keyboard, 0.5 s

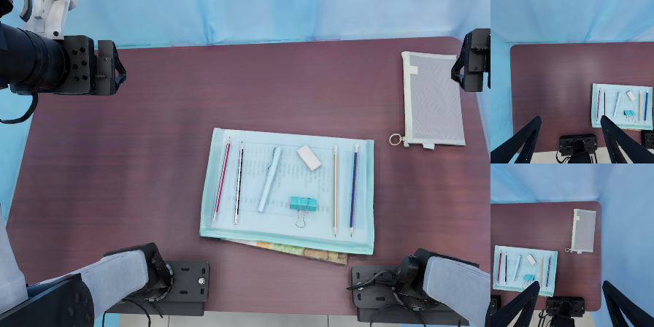R 281 417 260, -2 92 39, 100 4 -3, 86. L -255 411 282, 5 90 43, 100 -3 -7, 86. Camera 710, -8 94 33, 100 9 0

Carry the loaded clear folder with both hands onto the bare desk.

R> a8 f56 s27 k4 q1 j10 x17 L> d21 f56 s5 k4 e3 l10 x18
